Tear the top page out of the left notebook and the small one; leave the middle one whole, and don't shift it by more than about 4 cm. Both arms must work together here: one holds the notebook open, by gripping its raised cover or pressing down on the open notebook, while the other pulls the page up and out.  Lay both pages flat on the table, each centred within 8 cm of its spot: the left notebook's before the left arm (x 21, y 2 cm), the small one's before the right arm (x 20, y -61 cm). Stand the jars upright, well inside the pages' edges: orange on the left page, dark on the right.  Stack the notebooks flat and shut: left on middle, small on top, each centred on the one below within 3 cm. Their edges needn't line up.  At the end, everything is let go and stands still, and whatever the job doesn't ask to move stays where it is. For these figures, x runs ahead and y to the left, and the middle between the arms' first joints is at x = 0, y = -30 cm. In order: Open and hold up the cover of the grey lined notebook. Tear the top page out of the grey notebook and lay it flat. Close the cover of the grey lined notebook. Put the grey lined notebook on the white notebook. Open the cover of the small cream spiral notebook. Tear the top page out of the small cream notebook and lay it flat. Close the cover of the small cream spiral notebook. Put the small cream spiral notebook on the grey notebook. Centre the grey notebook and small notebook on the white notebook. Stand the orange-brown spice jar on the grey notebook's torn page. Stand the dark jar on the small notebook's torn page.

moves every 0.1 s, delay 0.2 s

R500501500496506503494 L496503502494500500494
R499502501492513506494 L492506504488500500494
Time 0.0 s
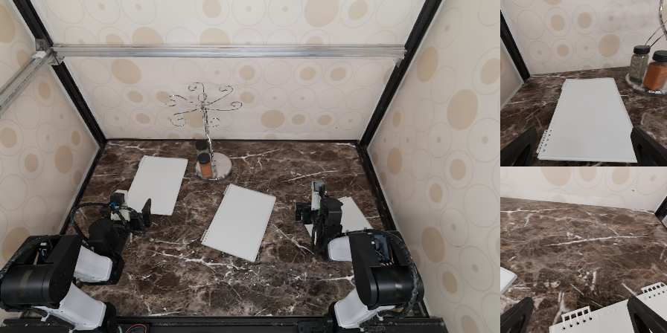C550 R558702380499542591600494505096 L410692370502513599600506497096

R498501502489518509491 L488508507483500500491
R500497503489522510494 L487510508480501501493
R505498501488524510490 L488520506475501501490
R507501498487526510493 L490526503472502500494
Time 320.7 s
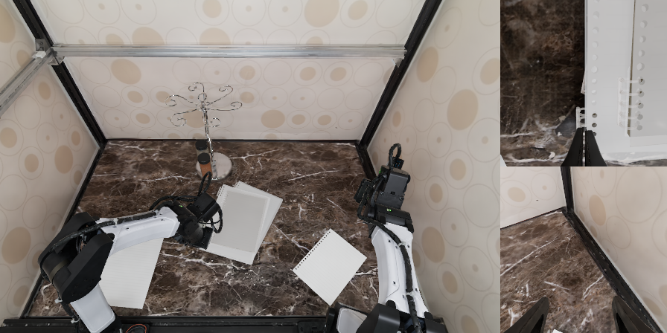C550 R597666365540558571587500451065 L463714346501597524596505473005

L516493513503504494495
L515496513502504494495
L515496513502503494495
L514498513502503495495
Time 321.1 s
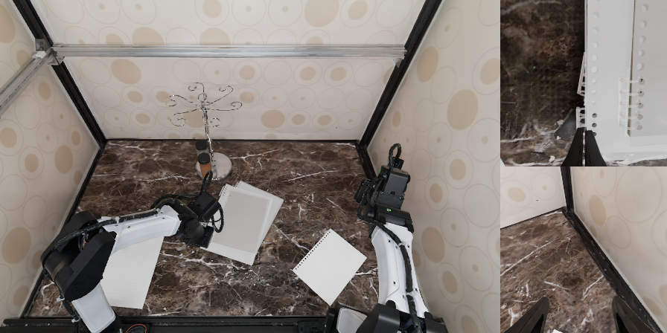C550 R597666365540558571587500451065 L464715346502597523596505471005

L514501512501503496495
L513501511500503496495
L513501510500502496495
L512501509501502496495
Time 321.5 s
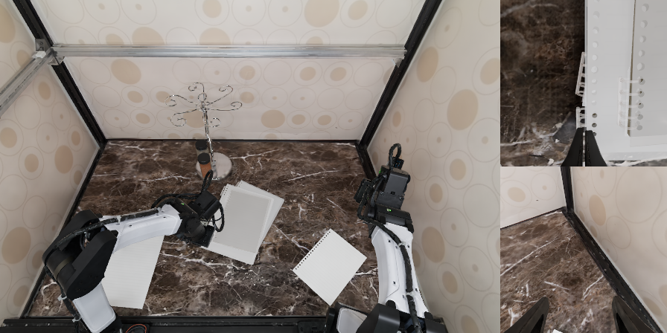C550 R597666365540558571587500451065 L464715347502597523595505470005

L511501508501502496495
L511501508501502496495
L511501508501502496495
L510501508501502496495
L509501506501501496495
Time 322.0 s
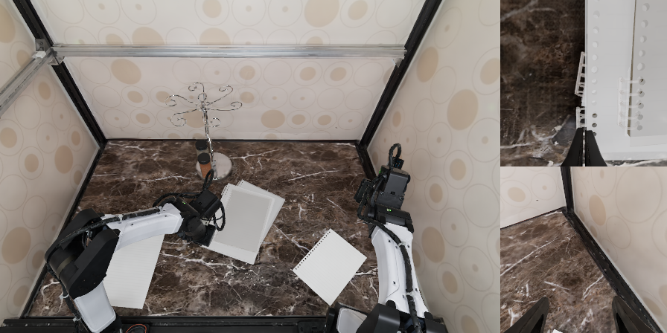C550 R597666365540558571587500451065 L465715348503597523595504470005

L508501505501501496495
L507500504501500497496
L505500503
L503499502
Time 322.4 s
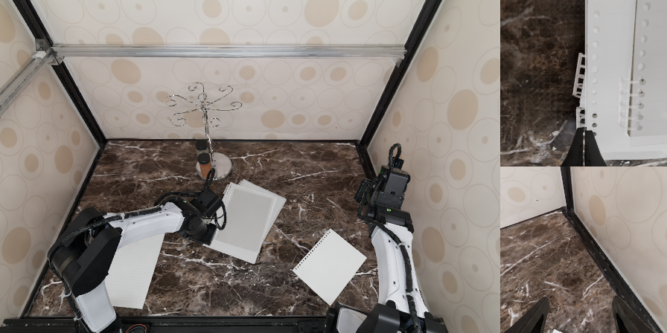C550 R597666365540558571587500451065 L466715349505597523595503468005

L500496502
L498495501
L498495501
L498495501
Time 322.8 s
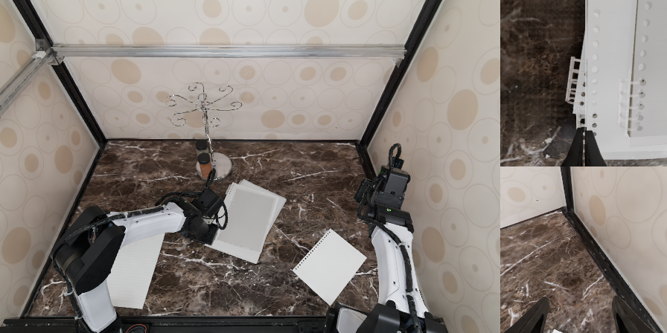C550 R597666365540558571587500451065 L467716349507597522595501468005

L499495501
L499495501
L499495500
L499496500
L499496500
R488509503496500502490 L499496500
R476517506493500503490 L499496501
R467524508490500505494 L500497501
R466525507490501505488 L501497502
R470522505490503505489 L502498503
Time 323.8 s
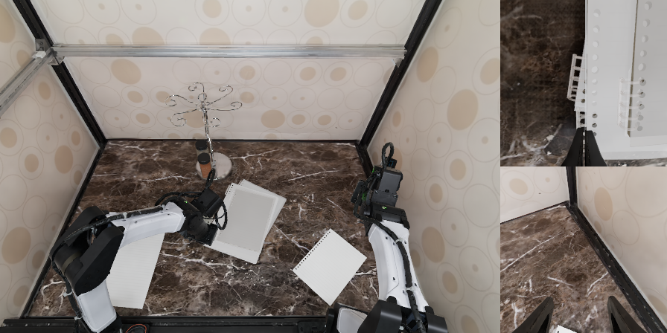C550 R590672367535564568589499455056 L467716349506598521595501468005

R471518506491504504494 L502498503
R471516508492504504489 L502498503
R471516508492504504489 L502498503
R471517508492505504494 L502498503
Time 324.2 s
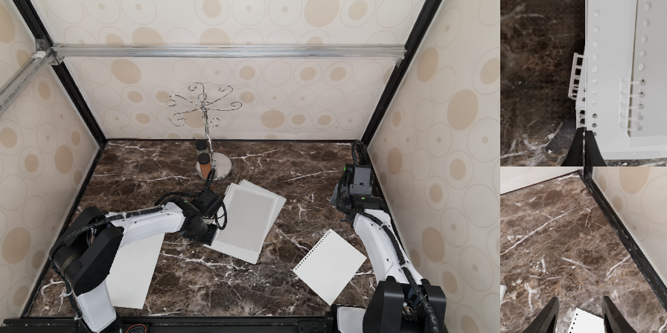C550 R578682369530574560590498458040 L467716349505598521595502468005

R470517508492504505489 L502499502
R469518508492504505489 L502499502
R470518507492504504494 L502499502
R468519508491504504488 L502499502
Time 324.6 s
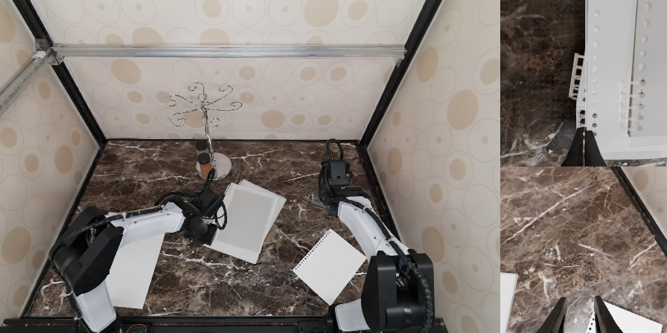C550 R567690372525582551591498458024 L467716349505597522595502469005

R468519508491503504489 L502499502
R468519508491503505494 L501499501
R467520507490503505493
R466521507490502506493
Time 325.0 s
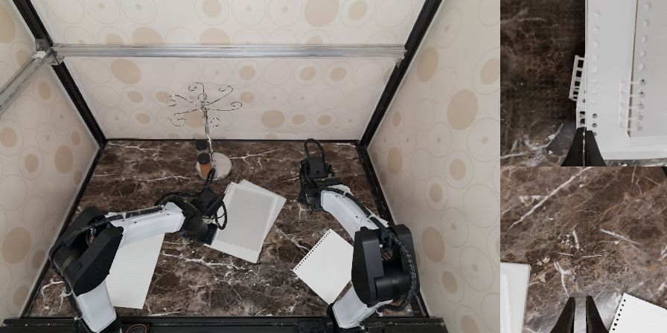C550 R556698375522588542591497458013 L467716349506597523595502469005

R467521506490502505500
R472521504492502504496
R478518503494502503500
R484515502496502503500
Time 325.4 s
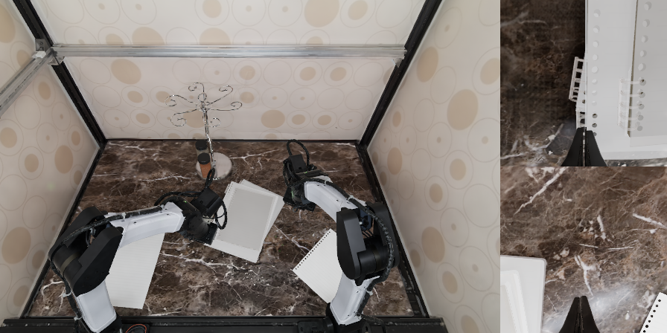C550 R546706377518593533591497459000 L467715349506597523595502469005

R488512502497502502500
R491510504
R491508506
R493504506
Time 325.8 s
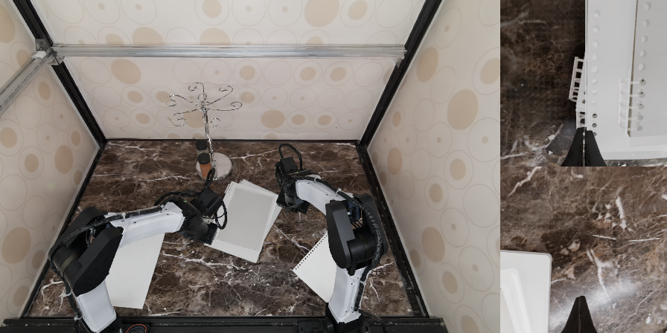C550 R542712377517594528591497458000 L467715349506597523595502469005

R493503506
R493504505
R493506505
R493508504
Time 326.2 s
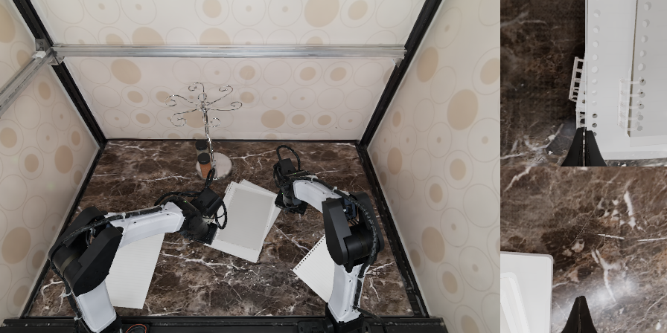C550 R541714378516594529590497457000 L467715349506597523595502469005

R495506503
R496504502
R497502501
R497502501
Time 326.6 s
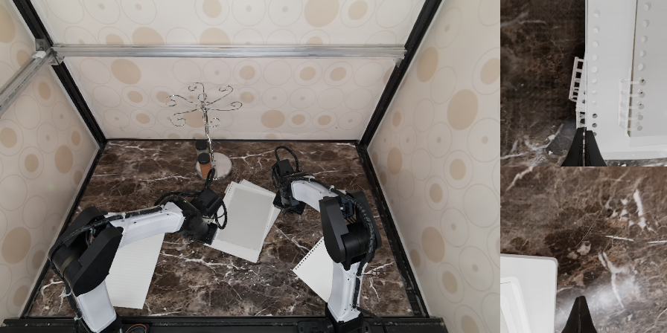C550 R540716379516594529590498457000 L467715349506597523595502469005

R498502500
R498502500
R498501500
hold
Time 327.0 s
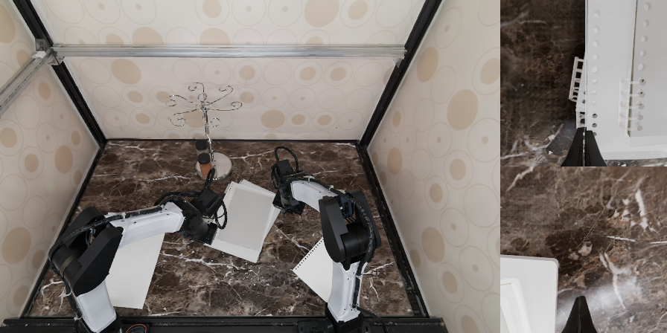C550 R540716379516594529590498457000 L467715349506597523595502469005

R500498501
R501498501
R501498501
hold
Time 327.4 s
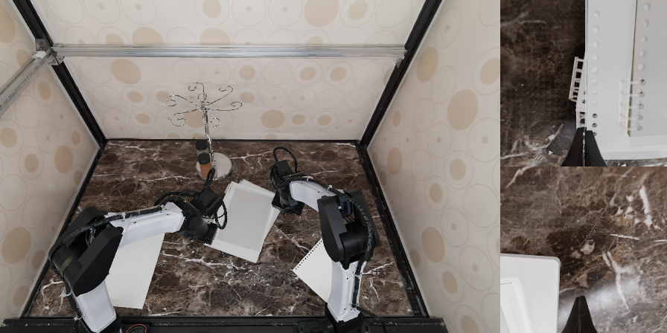C550 R539716379516594529590498457000 L467715349506597523595502469005

hold
hold
R502501499
R502501499
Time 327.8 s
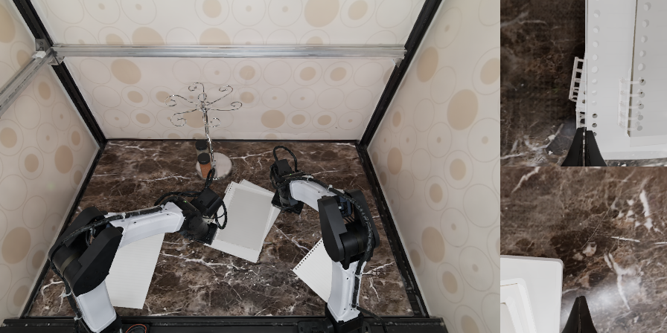C550 R539716379516594529590499457000 L467715349506597523595502469005

R500503500 L500495500
R498505501 L500490500
R496507501 L498487501
R495507503 L497485502
R494505504 L495486504
R494504505 L493487506
R492502507 L494491505
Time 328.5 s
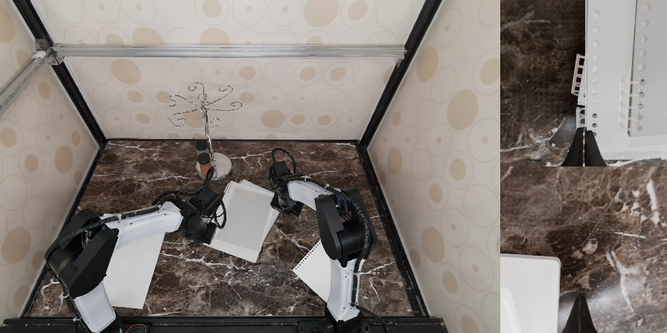C550 R538719378516595527590497457000 L466712349506597523595502468005

R489500508 L497493504
R487499509 L500495503
R487500507 L501495504
R488500505 L501495504
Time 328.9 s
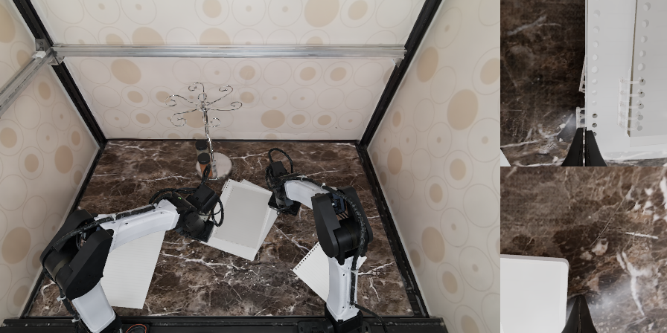C550 R535719380516595528590497457000 L464711349505597523595502469005

R488500505 L501495504
R488500504 L501496504
R488500504 L500499502
R490500502
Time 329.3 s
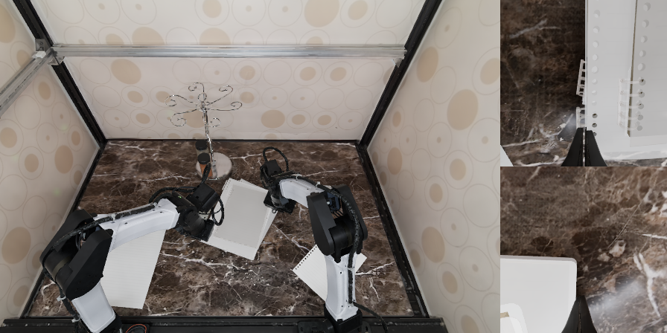C550 R532719382517594529590497457000 L465710350506597524595502469005

R490500503
R489500503
R489500503
R490500503 L502501499
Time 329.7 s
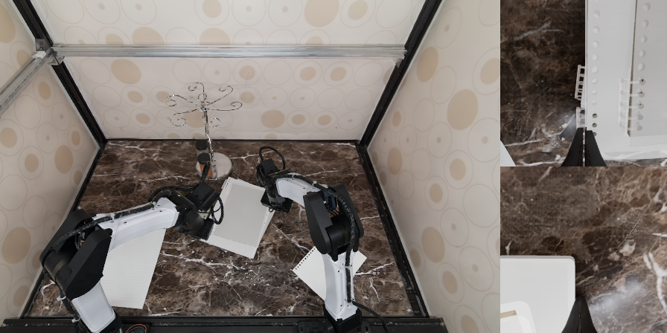C550 R531719383518594528590496457000 L464710350505597523595502469005

R491500502 L503501499
R491500502501499503500 L502501500
R491500502501499503500
R491500502501499503500
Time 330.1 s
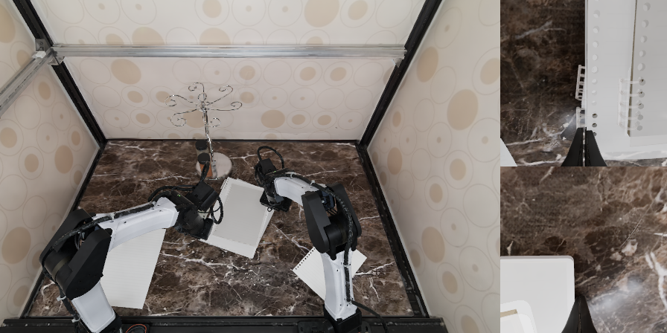C550 R530719383519594528590495456000 L464710350505597523595502470005

R491500502501499503500
R492500502501499502500
R493500502
R495500502 L502500501
R497500502 L503500500
R497500502 L503500500
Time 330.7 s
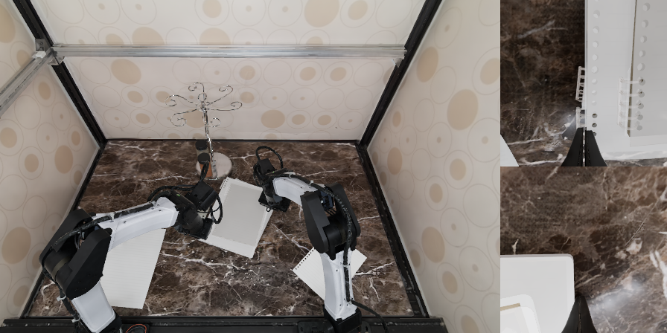C550 R529719383518594528590495457000 L463710350505597523595503470005

R497500502 L503500500
R497500502 L503500500
R498500501 L503500500
R498500501 L503500500
R498500501 L503500500
L503500500
L503500500
R507489496 L503500500
R515478493 L502500500
R521465490 L502500500
R526453487 L502500500
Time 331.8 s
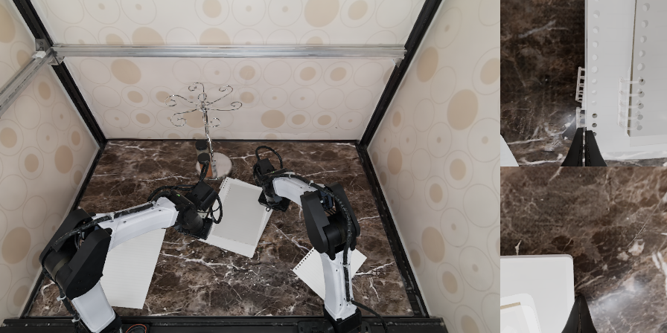C550 R529719383518594529590496457000 L463710351505597523596503471005

R532447485
R531459484498500496500 L496502498
R538464483499500494514 L492502500498499503495
R545465481500501492508 L491502504499499503495
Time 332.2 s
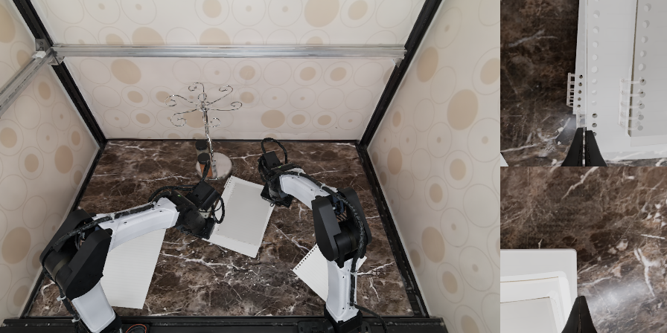C550 R529707382511594532591504458000 L467709351510597524594499467005

R552461479501502491505 L492502506499499503495
R547468479500502491500 L494502505499499503495
R551474478501502489511 L494502507499499503495
R556481476502502487511 L494503508498499504495
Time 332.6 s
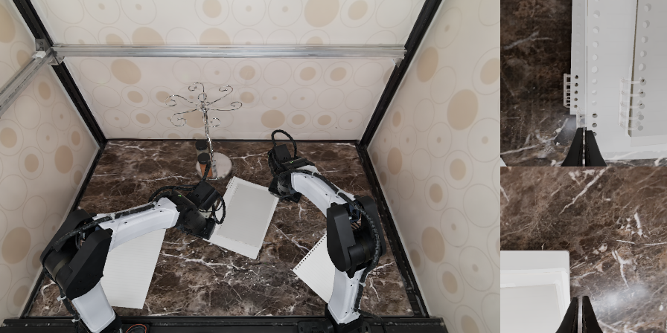C550 R536696382510592538590507458007 L467709351510597524593499464005

R564481474504503485506 L493503509498500504495
R556479481506503486500 L492503507498499504495
R555476485508503486513 L490504505498499504495
R555476485509503486513 L490504505498499504495
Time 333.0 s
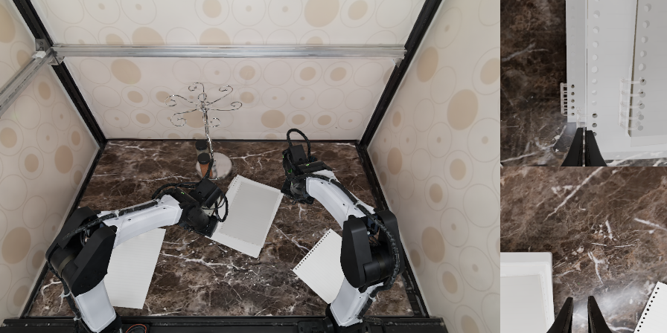C550 R547691377514590541590505457017 L469709354511596524592499462005

R561477482509504485507 L491504507498499503495
R555479484507504486500 L490504507498498503495
R553478485508504486512 L491503507498498503495
R553480484508504486512 L492503507498499503495
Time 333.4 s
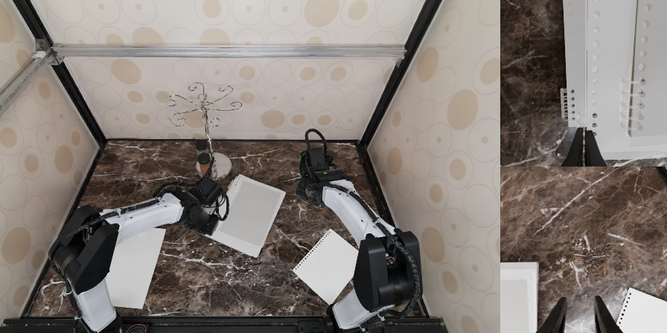C550 R558685375519584550590505456029 L469709355511596524591499460005

R558480480508504486507 L493503508497499503495
R552481482507505487500 L491504506497499503495
R550479484508504487512 L490504503497498504495
R549480483507504487512 L488505500497497504495
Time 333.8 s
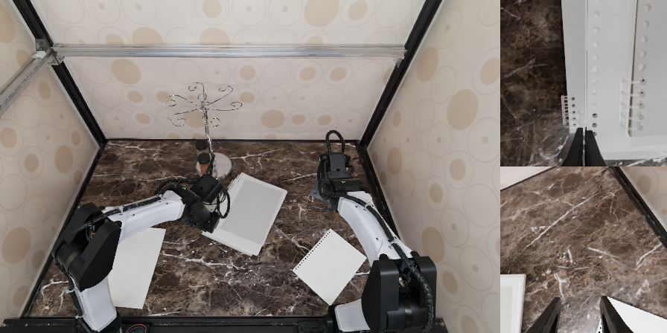C550 R570679373525577558589505455041 L470709358512596524591499458005

R554480480508504487507 L489504500497497504495
R546482482506504489500 L489504500497497503495
R540483483506502490512 L489506500497497504495
R536486484505502491512 L490507500497497503495
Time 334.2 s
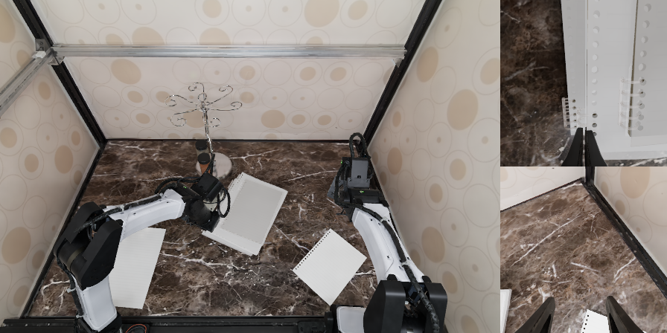C550 R582673370532569565588504453053 L470709358512597523590499457005

R535489483504502491507 L493506499498497503495
R533489483504503492500 L495505500498498502495
R528490485503502492500 L496503500499498502495
R524493485502502493500 L496503500
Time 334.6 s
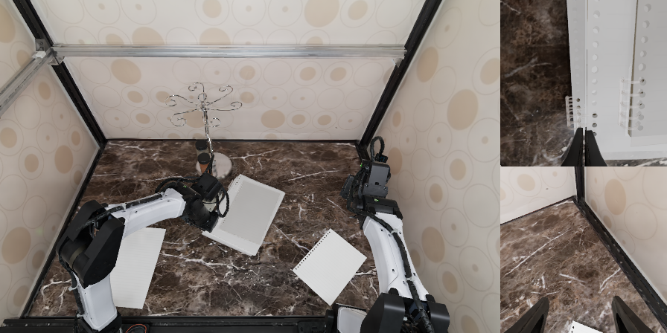C550 R590669369535563570588503453065 L469711358510597521591500458005

R521495485501503494500 L495503500
R517498486500503494500 L496503500
R514500487499503495500 L496506500498498502495
R513501487499503495500 L496509500497498503495
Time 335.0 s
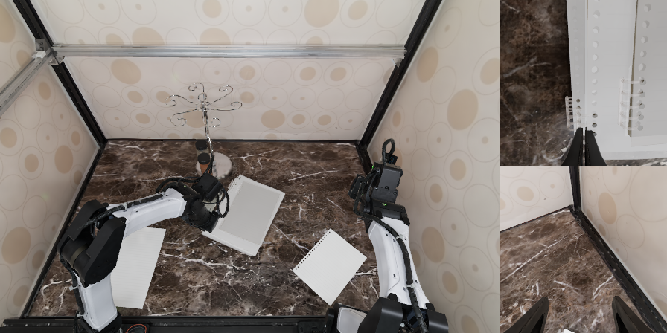C550 R594666369536559572588503454065 L469711358510597521591500458005

R513502486498504496500 L496508500497498503495
R513502485498505496500 L495508499497498502495
R512502485498505496500 L495508499497498502495
R510501487498504497500 L495506499498498502495
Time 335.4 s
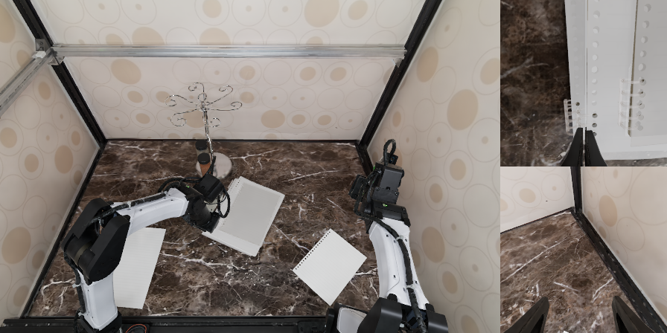C550 R594666369536558573589503454065 L469713358508598519591501458005

R508501491498503497500 L496505499498498502495
R506503495498502498500 L496503499
R503504496 L496502499
R501503498 L496502499
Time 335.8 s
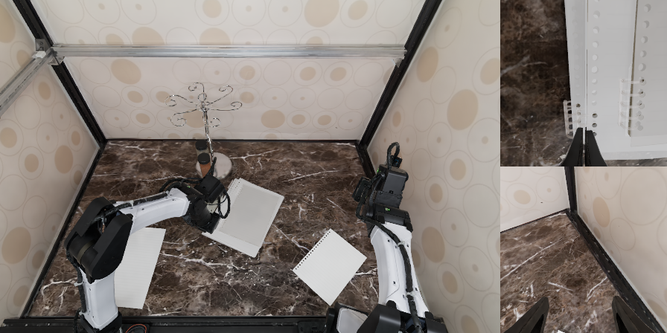C550 R596666366539557572588500452065 L468714358508598518591501458005

L496502499
L496502499
L496502499
L496502499
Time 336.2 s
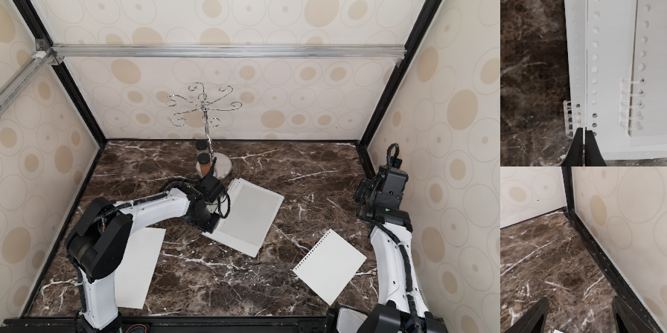C550 R597666366540558571587499452065 L468714358507598518591501458005

L497501499
L497501499
L497501499
L498501499
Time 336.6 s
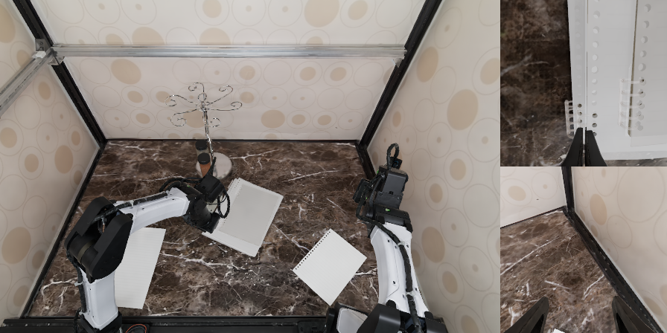C550 R597667365540558571587499452065 L468714358507598518591501459005

L498501499
L498501499
L498501499
L499501499
L499501499
L499501499
hold
L499501499499500500521
L500501499500500500521
L500501499500501500516
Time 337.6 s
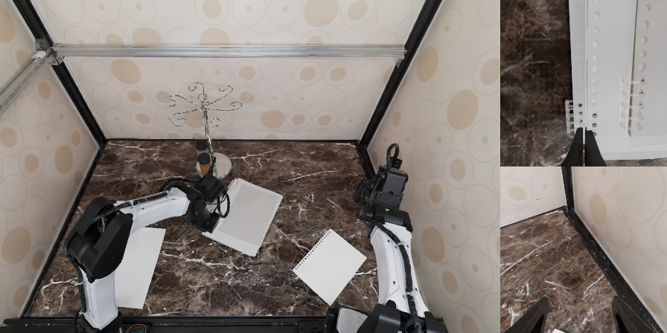C550 R597667365540558571587499452065 L468714358507598518592500460009

L500502498
L499502497
L499502497
L499502497
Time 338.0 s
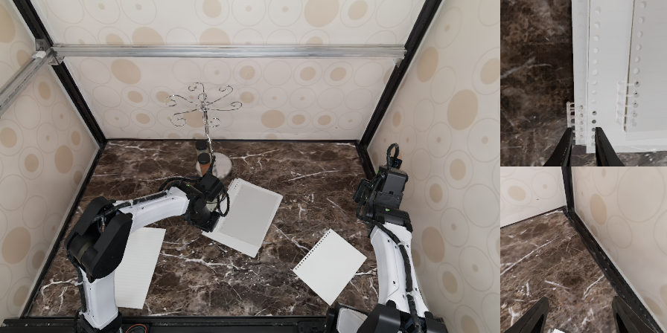C550 R597667365540558571587499452065 L468714359508598519592500460025

L499502497
L499502497
L499502497
L499502497
L499502498
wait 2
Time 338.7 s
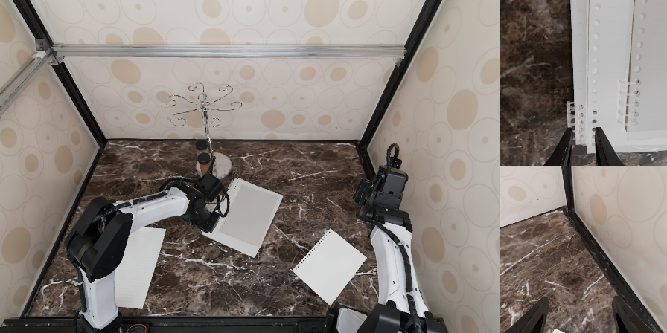C550 R597667365540558571587499452065 L468714358507598518592501460025

hold
L499477501501500499500
L498454503503500498500
L492447513510501494508
L487445524518502490508
